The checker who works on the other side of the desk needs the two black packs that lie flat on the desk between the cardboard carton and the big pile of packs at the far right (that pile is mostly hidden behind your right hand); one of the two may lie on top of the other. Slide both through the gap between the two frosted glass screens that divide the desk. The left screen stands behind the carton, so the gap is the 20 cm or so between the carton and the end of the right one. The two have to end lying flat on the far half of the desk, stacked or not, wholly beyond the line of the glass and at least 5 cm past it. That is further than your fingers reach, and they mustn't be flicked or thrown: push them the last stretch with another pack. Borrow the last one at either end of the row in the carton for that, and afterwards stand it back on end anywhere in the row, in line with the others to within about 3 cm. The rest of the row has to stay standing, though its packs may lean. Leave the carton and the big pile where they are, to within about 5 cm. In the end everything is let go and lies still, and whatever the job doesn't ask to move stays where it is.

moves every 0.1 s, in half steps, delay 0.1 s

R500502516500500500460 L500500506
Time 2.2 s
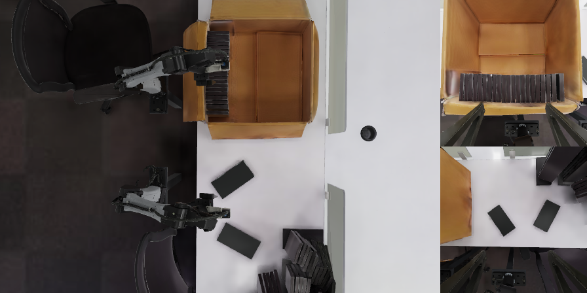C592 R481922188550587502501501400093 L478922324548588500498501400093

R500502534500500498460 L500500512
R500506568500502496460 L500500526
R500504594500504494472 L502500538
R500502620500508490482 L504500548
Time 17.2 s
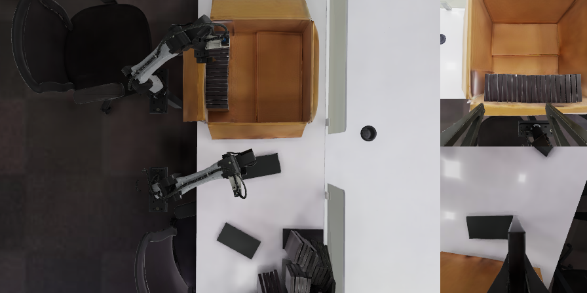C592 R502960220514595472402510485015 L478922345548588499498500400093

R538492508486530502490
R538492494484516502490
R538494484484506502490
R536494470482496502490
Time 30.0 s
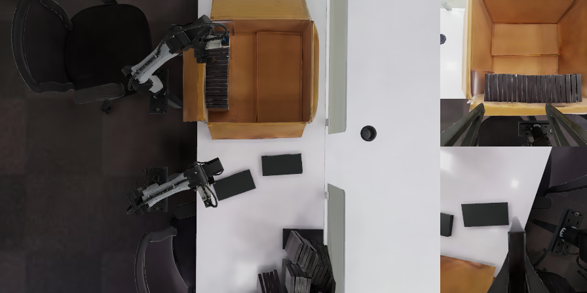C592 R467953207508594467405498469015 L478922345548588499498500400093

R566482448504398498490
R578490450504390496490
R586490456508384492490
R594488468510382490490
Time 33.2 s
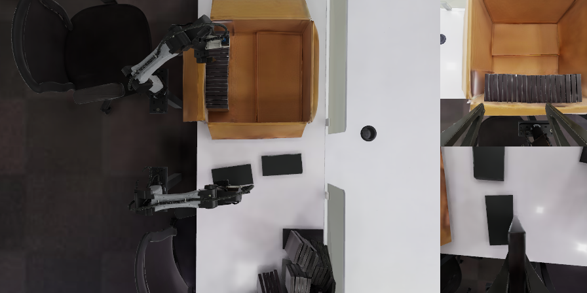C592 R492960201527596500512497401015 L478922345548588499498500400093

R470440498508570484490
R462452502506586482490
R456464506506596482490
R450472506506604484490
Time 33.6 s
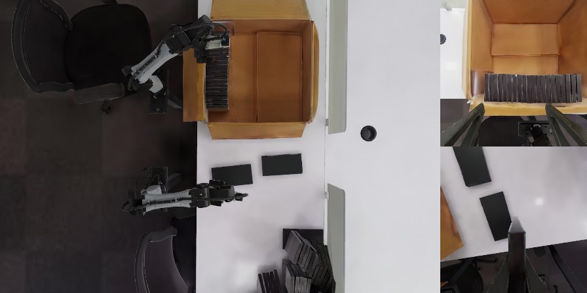C592 R485953200528596492480497402015 L478922345548588499498500400093

R446476504506610484490
R444480514506612484490
R442482522506614484490
R442484530506610486490
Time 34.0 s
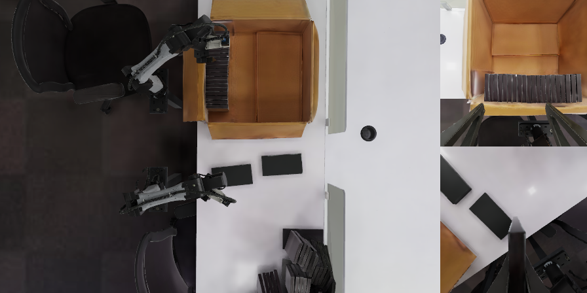C592 R475952203523595478437497422015 L478922345548588499498500400093

R444484534504608486490
R452486534502594490490
R456490532502584492490
R466510524502566492490
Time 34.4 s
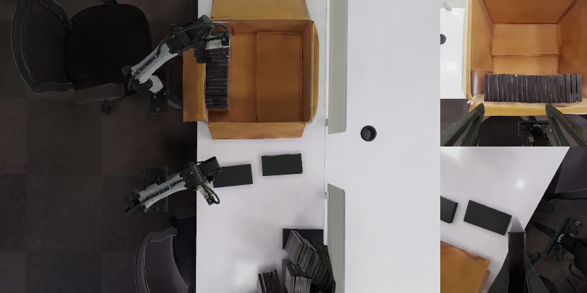C592 R467951209514594470412498453015 L478922345548588499498500400093

R474528520502552494490
R486544516502534496490
R494552514502520498490
R504536514504510496490
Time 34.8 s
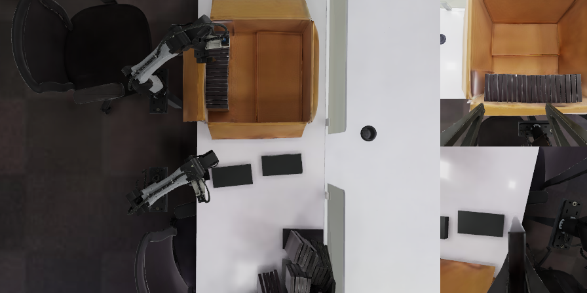C592 R461956211506593464402498479015 L478922345548588499498500400093

R510518516506506494490
R512506516508504494490
R508504512506502496490
R506504512506500498490
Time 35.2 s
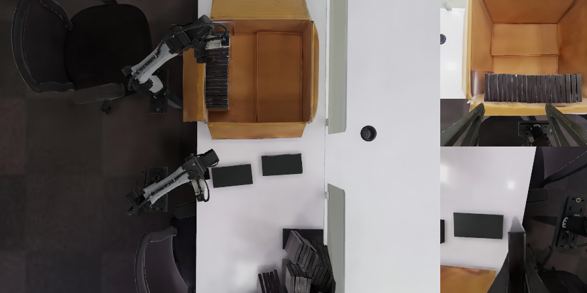C592 R461959212506593464402499482015 L478922345548588499498500400093

R504504510
R504502510
R502502508
R500502506
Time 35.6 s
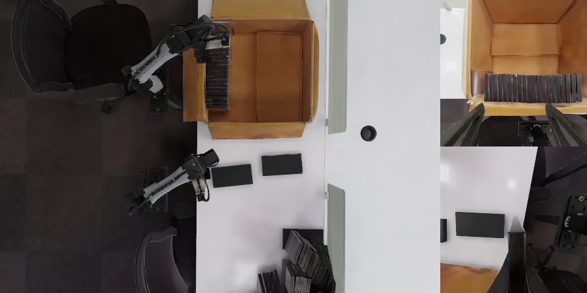C592 R462959212507593464402500483015 L478922345548588499498500400093

R500500504
hold
hold
hold
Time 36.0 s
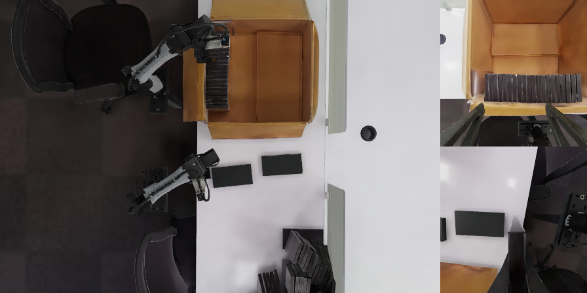C592 R462959213506594466402500483015 L478922345548588499498500400093

hold
R512498500
R522498500
R544498500500502500490
R560496502500502498490
R570494504
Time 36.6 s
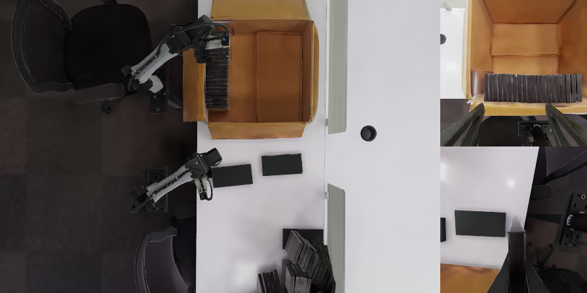C592 R465960214505594465401499483015 L478922345548588499498500400093

R570494506
R570494506500500496490
R570494504
R572494506500502496490
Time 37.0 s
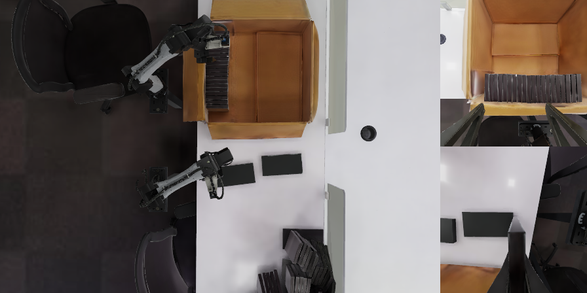C592 R475960215504594466401499485015 L478922345548588499498500400093

R572492508500504496490
R574492510498506496490
R572492508498508496490
R574494506498508494490
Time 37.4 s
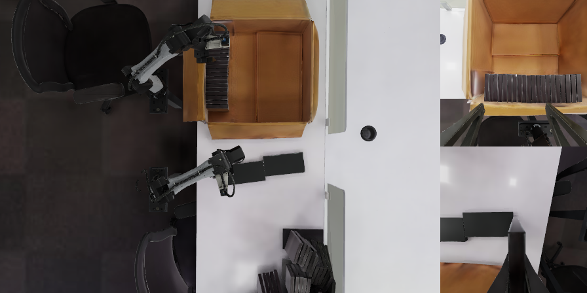C592 R487960218505594466401500487015 L478922345548588499498500400093

R574492502498510492490
R576492498498508490490
R578492494498506490490
R578494492496504488490
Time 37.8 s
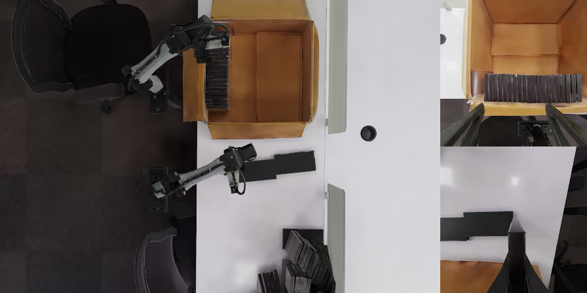C592 R497960221506594467401503490015 L478922345548588499498500400093

R578494490496502486490
R576494490494500484490
R578494488494500484490
R578494488494500484490
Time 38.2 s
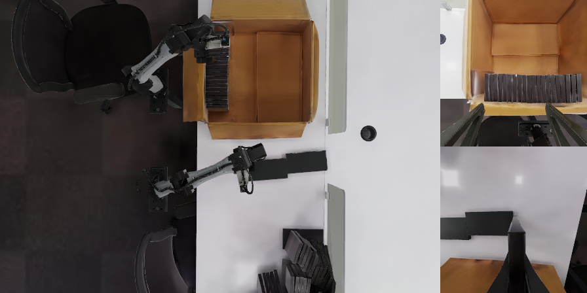C592 R510960223511594469401509492015 L478922345548588499498500400093

R576494486494500484490
R562496484492500488490
R548494484492500492490
R532494482492500494490
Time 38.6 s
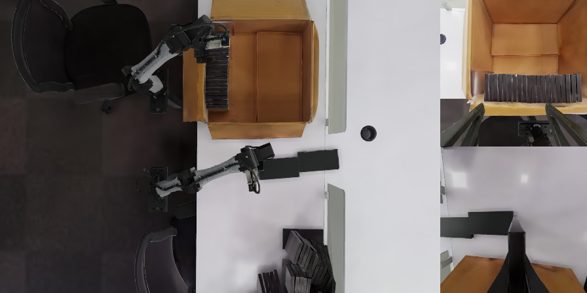C592 R519960224517594470401515493015 L478922345548588499498500400093

R518496480492500496490
R498496478492500494490
R488496478492500488490
R470496476494500476490
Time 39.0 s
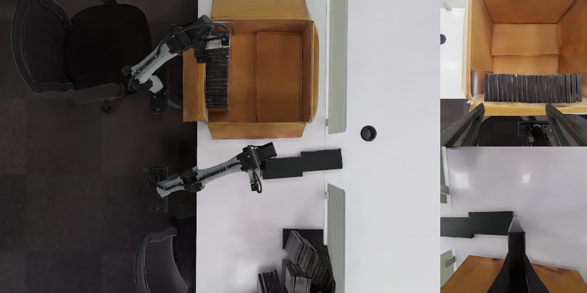C592 R522961224519593470402517492015 L478922345548588499498500400093

R458496476496502466490
R446504478500502450490
R446510484502504436490
R450520490504504426490
